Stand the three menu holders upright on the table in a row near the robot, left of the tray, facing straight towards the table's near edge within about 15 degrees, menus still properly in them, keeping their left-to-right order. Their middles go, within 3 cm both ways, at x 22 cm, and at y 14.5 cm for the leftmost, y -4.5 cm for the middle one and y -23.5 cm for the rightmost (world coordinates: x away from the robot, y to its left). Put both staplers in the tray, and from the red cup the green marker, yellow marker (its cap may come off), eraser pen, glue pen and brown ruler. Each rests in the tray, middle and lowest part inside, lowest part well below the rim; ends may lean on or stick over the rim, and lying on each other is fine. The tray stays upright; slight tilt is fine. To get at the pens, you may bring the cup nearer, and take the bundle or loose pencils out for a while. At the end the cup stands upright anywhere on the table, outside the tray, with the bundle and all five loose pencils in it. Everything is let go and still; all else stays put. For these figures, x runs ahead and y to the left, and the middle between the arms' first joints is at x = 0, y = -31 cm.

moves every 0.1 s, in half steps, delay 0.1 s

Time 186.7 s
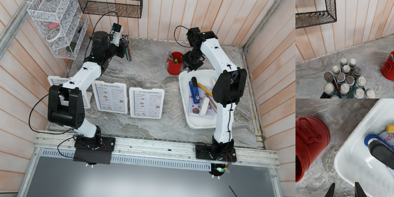C563 R556702402490599507562512422028 L477669416546533582587502450031

R454482563519534512500
R462482560517532512500
R468482558515528512500
R471484551515524510500
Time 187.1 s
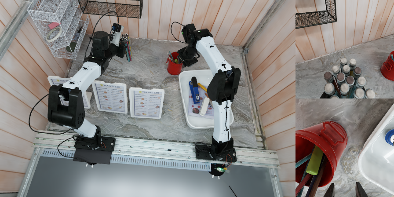C563 R551701410487598514550519415028 L477669416546533582587502450031

R476486539513518509500
R479486534511516507500
R482486536511514507500
R482486536513512507500
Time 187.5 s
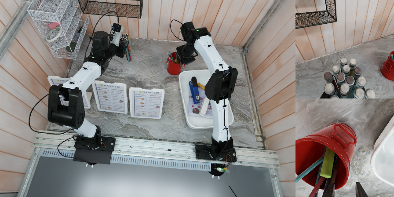C563 R549701414485597517543522412028 L477669416546533582587502450031

R483488534511512505500
R485488532511512505500
R485488532511510505500
R488490521508506503500
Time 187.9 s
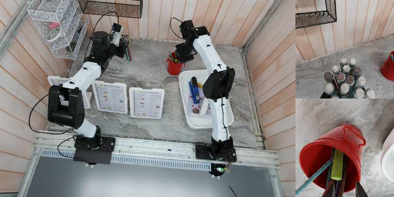C563 R548701417484597519538524411028 L477669416546533582587502450031

R488488519508504503500
R490488517508504503500
R490488515510504503500
R492488515510502501500
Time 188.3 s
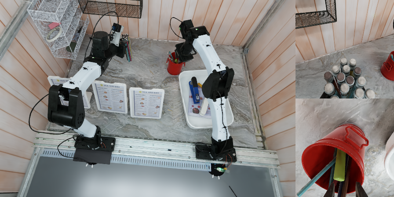C563 R548701417484597519537524410028 L477669416546533582587502450031

R491488513508502501500
R493482515510502501500
R495482513510502501500
R499486512508502501500
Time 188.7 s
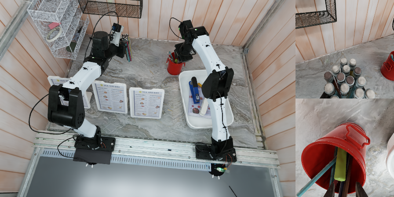C563 R547701418483597520537525410028 L477669416546533582587502450031

R501488508
R504490502
R504492500
R504492498
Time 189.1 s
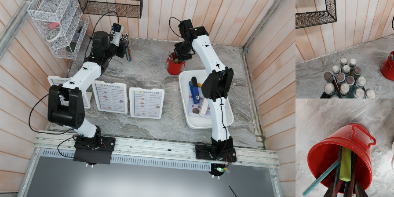C563 R546701419483596522536527411028 L477669416546533582587502450031

R504492498
R502492498
R502492498
R502494498
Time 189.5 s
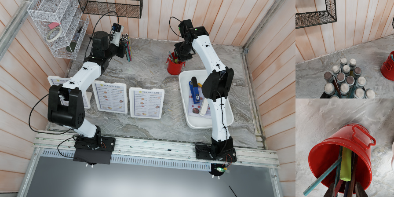C563 R547701419483596523536527411028 L477669416546533582587502450031

R502494498
hold
hold
R502504498
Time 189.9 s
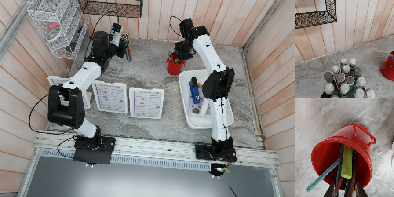C563 R547699419483596524536528411028 L477669416546533582587502450031

R502504498
R500504498
R500504498
R500504500
R498518504496504500495
R499532508492508501495
R497542512492508501500
R497554514492508501500
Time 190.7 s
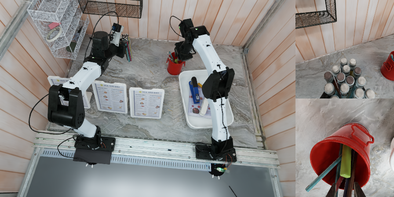C563 R547699419483596524534528410024 L477669416546533582587502450031

R497564512492506501500
R497566512492504501500
R497556512
R497540512
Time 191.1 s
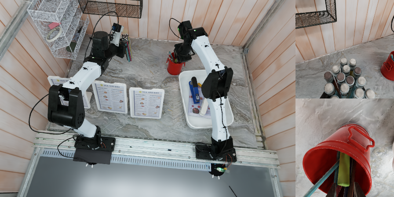C563 R546703419483596522532526409024 L477669416546533582587502450031

R497538510
R497540506
R497538506
R497538506
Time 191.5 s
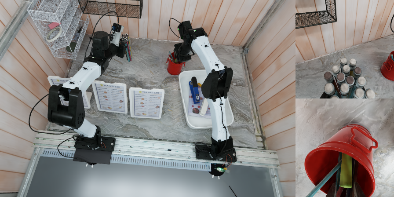C563 R546703420483596522532527409024 L477669416546533582587502450031

R496534504
R496524502
R496508500500498500495
R498500498500498500495
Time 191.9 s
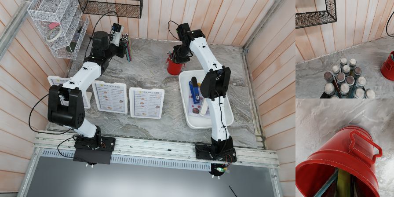C563 R546708421483596520532525408023 L477669416546533582587502450031

R500498498500500500490
R502496498500500500490
R500496498500500500492
R500496498500500500495
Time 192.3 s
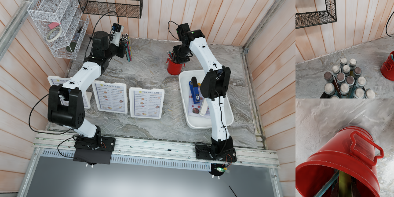C563 R546708421483596520532525408016 L477669416546533582587502450031

R500496498500500500495
R502478502502500502505
R502462504506500501500
R498438498510500503500
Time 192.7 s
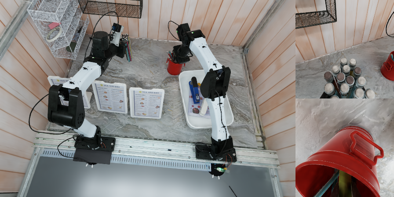C563 R546707420483596520532525408016 L477669416546533582587502450031

R495426492515500505500
R492408483517500504500
R492386477521500506500
R487366471523500506500
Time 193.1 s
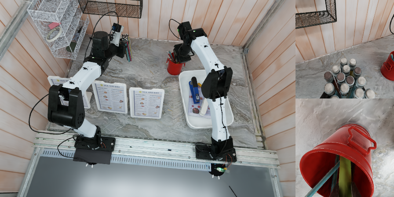C563 R546700419482596523531528409016 L477669416546533582587502450031

R482368460519500506500
R483380453519500504500
R487388451521500506500
R495398454523502504500
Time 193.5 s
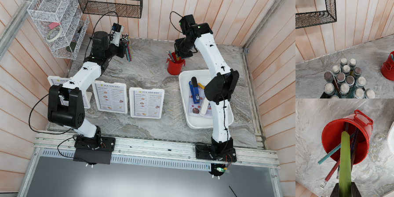C563 R543687414479594529531534411016 L477669416546533582587502450031

R498408464524502503500
R497434486523502504500
R496458500516502502500
R497472508512502501500
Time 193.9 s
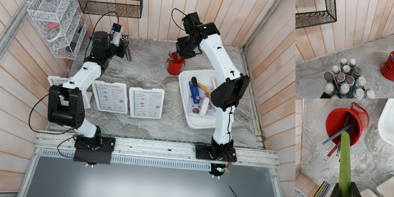C563 R543677407477591534530540413016 L477669416546533582587502450031

R497474508512502499500
R497476508512502499500
R497476508512502499500
R499476506510500501500
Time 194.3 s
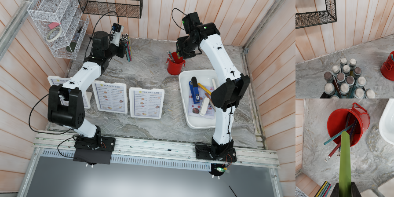C563 R543677408478591536529541414016 L477669416546533582587502450031

R500478504508500501500
R502480502506500501500
R502484500
R502490500
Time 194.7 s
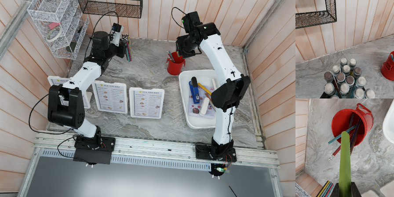C563 R543674408478590538529544415016 L477669416546533582587502450031

R500494500
hold
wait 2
R520498478505490489500
R537494454510482479500
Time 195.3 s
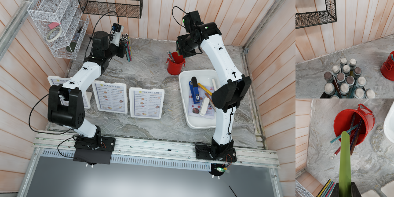C563 R543674408478589539530545416016 L477669416546533582587502450031

R537494454510482479500
R546490457518478476500
R550502461519474470500
R541518468511478473500
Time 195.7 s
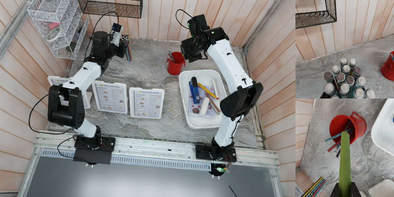C563 R550672397483589543543546422016 L477669416546533582587502450031

R548524475515476470500
R554532478517474466500
R567552469516470460500
R574550474518470458500
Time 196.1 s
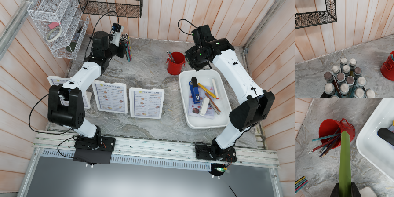C563 R557676390490588546559542431016 L477669416546533582587502450031

R554534492517476468500
R550538497515476468500
R552546497515474466500
R548546493511478471500
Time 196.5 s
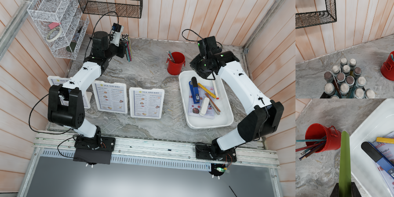C563 R564681386497586551572537441016 L477669416546533582587502450031

R554548492511478467500
R552548497512476465500
R546546495509480469500
R552550493509480467500
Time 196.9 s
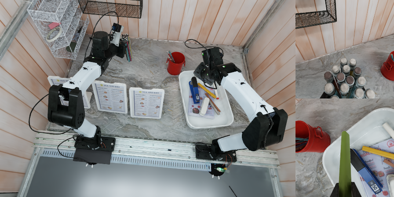C563 R573690381505584554584526452016 L477669416546533582587502450031

R554550494508478463500
R550546493507480467500
R552548493504480465500
R554552492506478463500
